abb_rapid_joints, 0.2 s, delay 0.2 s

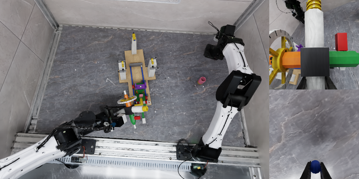R joints -10 139 122 -50 2 4, 555 -408 50, 36 -10 -93, -25 -97 0, 16. L joints -53 37 15 1 4 33, 163 68 168, 51 -79 -34, -82 -32 -48, 26. Camera 23 20 829, 34 1 -94, 6 -100 1
T_ROB_R: MoveAbsJ [-9.5,139.2,121.6,-50.3,2.3,3.8], vmax, fine, tool0;
T_ROB_R: g_MoveTo 16.5;
T_ROB_L: MoveAbsJ [-52.9,36.9,15.3,1.3,3.8,33.0], vmax, fine, tool0;
T_ROB_L: g_MoveTo 25.8;

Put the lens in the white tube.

T_ROB_R: MoveAbsJ [-9.5,135.0,114.9,-46.2,0.2,1.7], vmax, fine, tool0;
T_ROB_R: g_MoveTo 11.0;
T_ROB_L: g_MoveTo 11.7;
